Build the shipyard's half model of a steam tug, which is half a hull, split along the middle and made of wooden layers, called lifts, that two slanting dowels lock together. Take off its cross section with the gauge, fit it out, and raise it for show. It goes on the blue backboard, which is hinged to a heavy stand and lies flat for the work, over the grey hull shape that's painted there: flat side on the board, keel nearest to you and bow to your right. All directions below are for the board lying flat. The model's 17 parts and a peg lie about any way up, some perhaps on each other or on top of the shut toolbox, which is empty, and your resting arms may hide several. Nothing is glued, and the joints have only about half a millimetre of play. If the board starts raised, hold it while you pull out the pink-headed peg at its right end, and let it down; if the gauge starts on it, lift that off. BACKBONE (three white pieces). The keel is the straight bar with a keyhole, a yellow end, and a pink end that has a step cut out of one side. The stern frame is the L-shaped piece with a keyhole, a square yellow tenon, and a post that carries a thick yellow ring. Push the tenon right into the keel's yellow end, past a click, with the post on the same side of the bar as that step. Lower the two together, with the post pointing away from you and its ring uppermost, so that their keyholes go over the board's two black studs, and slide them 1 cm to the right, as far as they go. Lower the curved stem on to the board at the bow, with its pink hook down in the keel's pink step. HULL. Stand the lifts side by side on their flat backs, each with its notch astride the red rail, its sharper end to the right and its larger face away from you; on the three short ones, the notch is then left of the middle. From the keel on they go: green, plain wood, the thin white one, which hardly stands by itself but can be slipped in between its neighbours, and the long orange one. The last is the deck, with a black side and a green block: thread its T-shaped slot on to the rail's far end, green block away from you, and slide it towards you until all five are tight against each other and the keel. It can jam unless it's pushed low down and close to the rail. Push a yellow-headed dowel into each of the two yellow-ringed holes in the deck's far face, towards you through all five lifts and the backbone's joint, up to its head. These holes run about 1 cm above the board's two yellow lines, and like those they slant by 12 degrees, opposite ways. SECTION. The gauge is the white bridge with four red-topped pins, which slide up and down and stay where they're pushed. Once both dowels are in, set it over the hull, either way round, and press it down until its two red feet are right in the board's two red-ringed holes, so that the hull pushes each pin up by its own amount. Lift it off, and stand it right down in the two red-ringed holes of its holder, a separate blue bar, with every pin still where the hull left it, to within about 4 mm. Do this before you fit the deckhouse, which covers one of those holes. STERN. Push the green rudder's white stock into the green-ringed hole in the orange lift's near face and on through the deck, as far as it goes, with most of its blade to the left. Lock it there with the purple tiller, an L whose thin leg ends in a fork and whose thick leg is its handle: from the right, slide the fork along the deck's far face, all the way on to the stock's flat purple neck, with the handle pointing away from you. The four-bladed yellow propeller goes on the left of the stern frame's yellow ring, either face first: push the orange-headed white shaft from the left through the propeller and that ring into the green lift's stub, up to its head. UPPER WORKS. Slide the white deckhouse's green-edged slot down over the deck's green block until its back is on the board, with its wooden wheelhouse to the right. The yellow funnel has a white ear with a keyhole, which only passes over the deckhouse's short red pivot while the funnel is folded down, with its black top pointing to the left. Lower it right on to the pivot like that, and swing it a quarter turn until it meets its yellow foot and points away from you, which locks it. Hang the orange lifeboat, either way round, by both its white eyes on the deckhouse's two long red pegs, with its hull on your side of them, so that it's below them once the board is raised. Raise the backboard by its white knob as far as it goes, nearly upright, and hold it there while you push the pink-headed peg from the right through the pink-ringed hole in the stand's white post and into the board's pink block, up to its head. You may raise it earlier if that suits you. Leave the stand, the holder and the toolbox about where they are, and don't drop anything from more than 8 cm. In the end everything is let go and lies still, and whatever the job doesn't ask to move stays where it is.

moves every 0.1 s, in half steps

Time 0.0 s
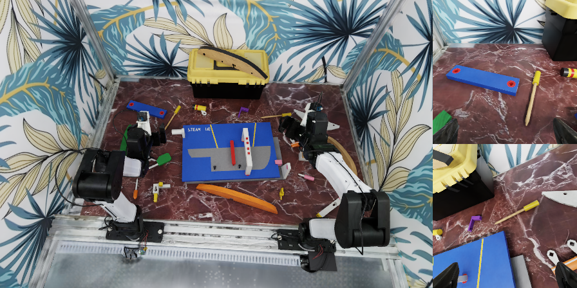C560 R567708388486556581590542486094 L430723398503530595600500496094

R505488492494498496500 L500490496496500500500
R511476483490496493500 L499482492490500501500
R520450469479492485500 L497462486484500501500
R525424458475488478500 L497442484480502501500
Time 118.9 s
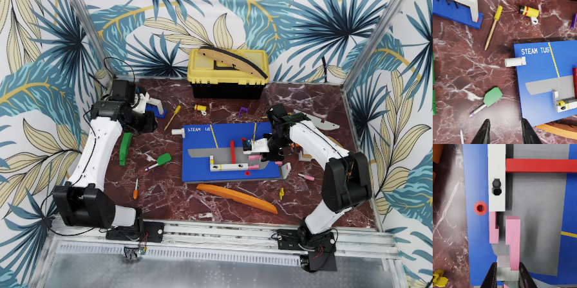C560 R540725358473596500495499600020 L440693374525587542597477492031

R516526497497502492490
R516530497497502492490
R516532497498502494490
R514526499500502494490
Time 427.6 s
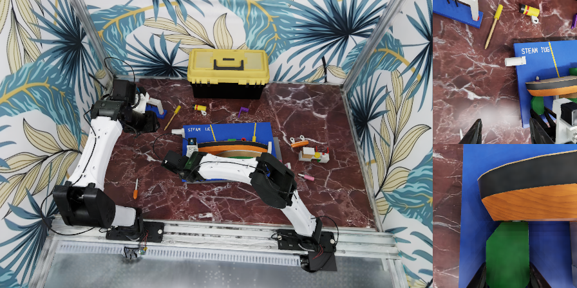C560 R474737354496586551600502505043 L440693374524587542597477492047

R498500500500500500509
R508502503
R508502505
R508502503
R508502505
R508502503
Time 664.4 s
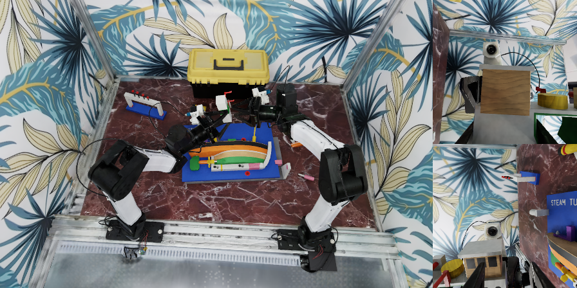C560 R511690388406523525522597493043 L507685379583482553478402501052

R539458489514502501500 L487518519492490505490
R539458489514502501500 L489518517492492505490
R539460489514502501500 L493512510494494502490
R537460490514502501500 L496508504
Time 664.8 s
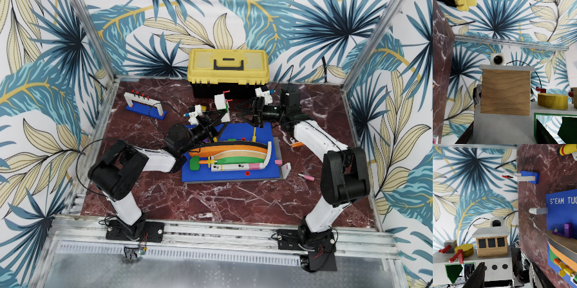C560 R514689388406523525522597493043 L506687381581485557480402503052

R533462490514502501500 L498504500
R528464492514502501500
R524464492514502501500
R522466495514502501500
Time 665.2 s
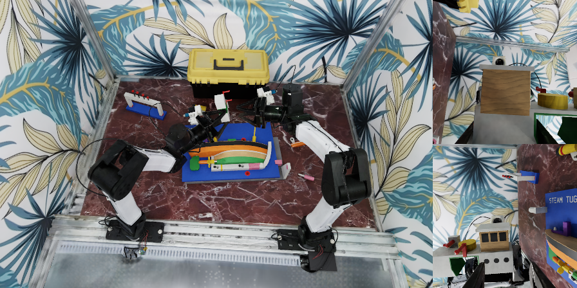C560 R515688387406523525522597494043 L506687382581486557480402504052

R520464495514502501500
R520464495514502501500
R518468497512502501500
R510480497508500501500
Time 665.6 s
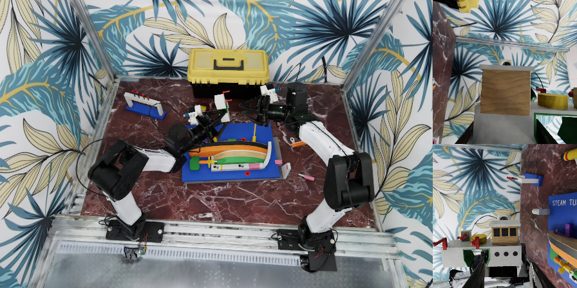C560 R517685387406521527522598498043 L506687382581486557480402504052

R504496500
hold
R500504502
R500506502
R500504502
R500504502
R500504504
R500504504
R500504502
R500504502
R498502502
R498504502
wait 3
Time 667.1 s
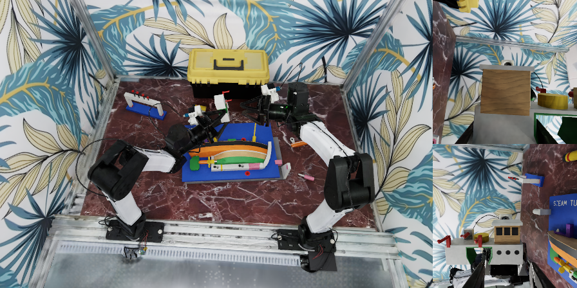C560 R518684386406521527521598500043 L506687382581485557480402504052

hold
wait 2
R506498494502514500500 L500500500502512500490
R509496487502528500500 L502500500504524500490
R509490489504528500500 L504500500502524500490
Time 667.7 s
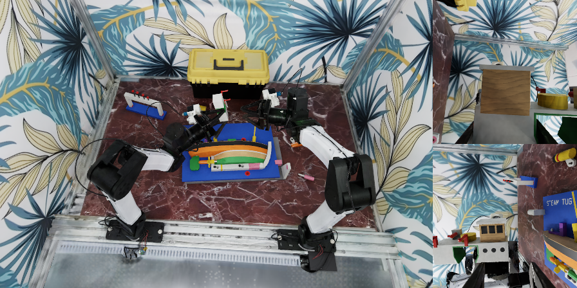C560 R519689385408523532522597495043 L504686382583484554479402503052

R506464498510520501500 L512504497502518502490
R500454506514512503500 L518508495500514502490
R500468504510508501500 L516508499500510502490
R500476500506504502500 L514508503498506502490
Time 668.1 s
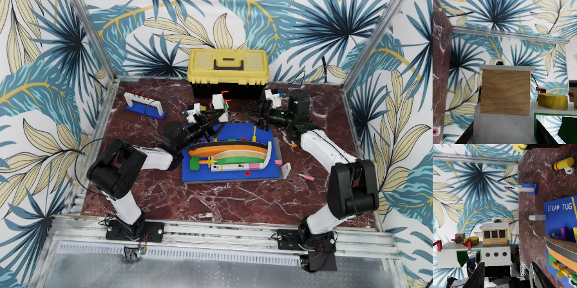C560 R519686386410521537521598496043 L504686381586484549479402504052

R500478496506502502500 L512510505
R498480496 L508510507
R498484496 L506508504
R498492498 L504506502
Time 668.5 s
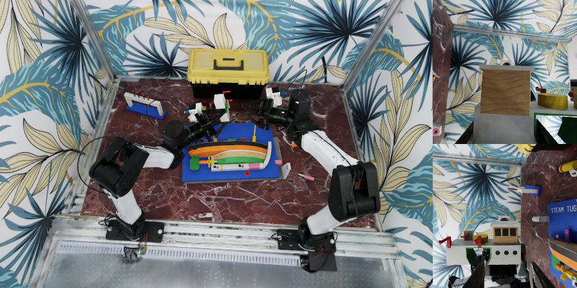C560 R519683385410520538521598499043 L505687381586484548480402504052

hold
hold
hold
hold
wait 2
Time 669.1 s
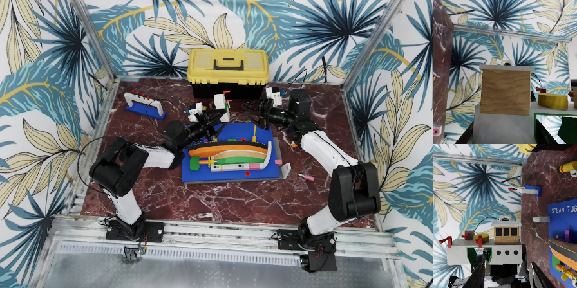C560 R519683385410520539521598499043 L506687382586484548480402504052

hold
hold
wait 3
R481506509498496500500
R461512517496490500500
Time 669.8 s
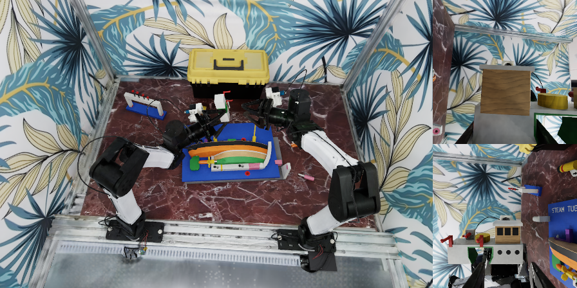C560 R518683385409520538521598499043 L506687382586485548480402505052

R461512517496490500500
R461512521496492500500
R467508518498494500500
R469502518
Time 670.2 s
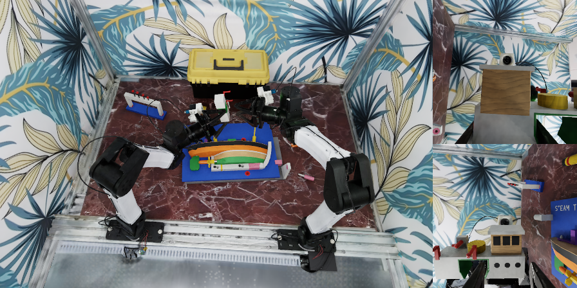C560 R512685387408520533521598498043 L506687382586485548480402505052

R471506518
R475508518
R477506520
R483502519
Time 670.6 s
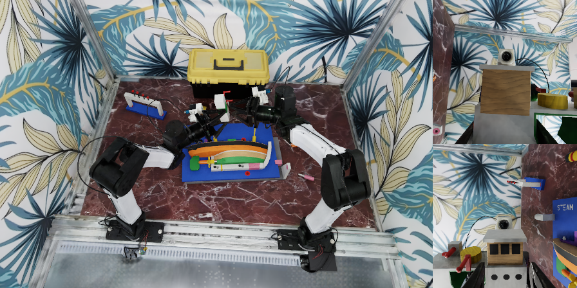C560 R508687388407521531521598497043 L506687382586485548480402505052

R485500519
R483500519
R481500519
R479502517
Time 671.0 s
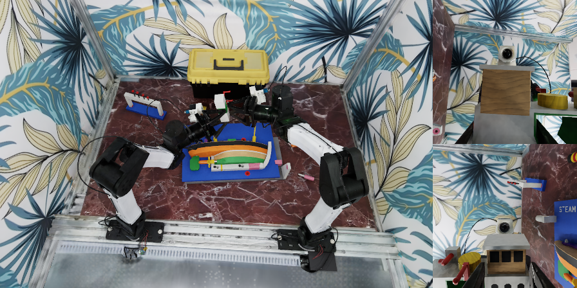C560 R506687389408521532521598498043 L506687382586485548480402505052

R485502517
R489500513
R493500510
R493500510
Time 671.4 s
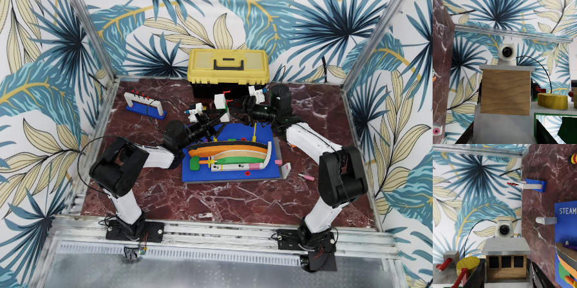C560 R506687389408521532521598497043 L506687382586485548480402505052

R493500510
R493500510
R495500508
R498500504
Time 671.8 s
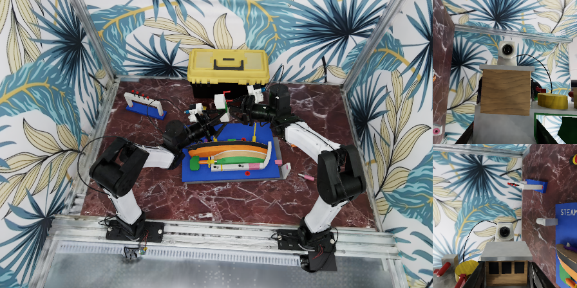C560 R505687390408521532521598498043 L506687382586485548480402505052

hold
hold
R500500502500500500460
R500500502500500500460
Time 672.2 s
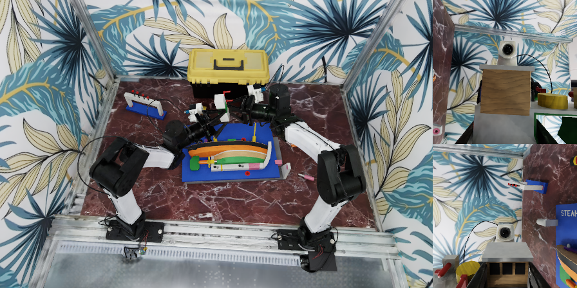C560 R505687391408520532521598498037 L506687382586485548480402505052

R500500502500500500464
R500500500500500500464
R500500500500500500464
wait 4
L500500500500500500514
L500498500500500500509
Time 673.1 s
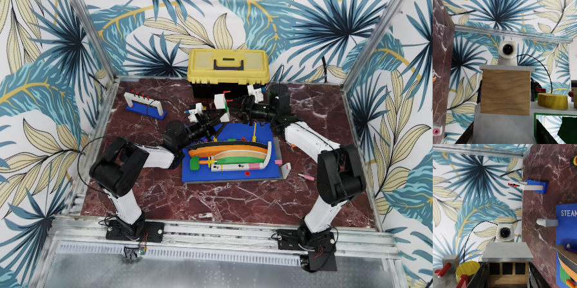C560 R505687391408520532521598498037 L506687382586485548480402505057

L500498500502500500508
hold
R500496498
R502496498
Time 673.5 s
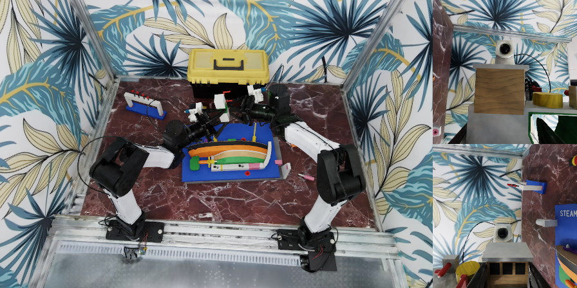C560 R505687391408521533521598498037 L506686382586484548480402504061

hold
R500496498
hold
R500496498 L500504500
hold
L483508491
L467510482
R504504500499498492490 L442516470498500504500
R508512499499498482490 L421510461501502508500
R516524503502496466490 L420500465503504522500
